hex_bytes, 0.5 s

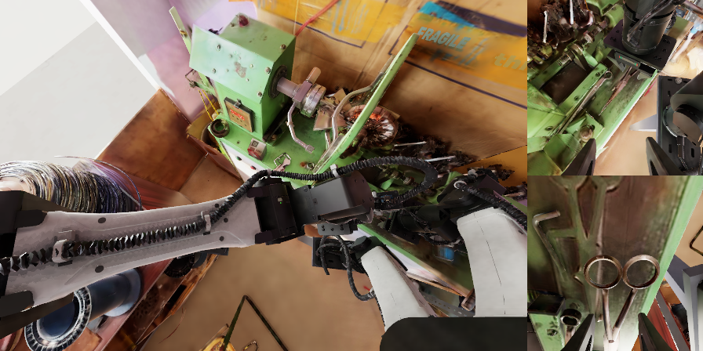R 325 526 19, -3 100 3, -45 1 -89, 39. L 175 407 40, 73 68 6, 7 0 -100, 46. Camera 666, -5 96 29, 100 5 0

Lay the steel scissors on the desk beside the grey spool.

81672B6477BD7F453FA3A90C84AA3B7BC7BE828839
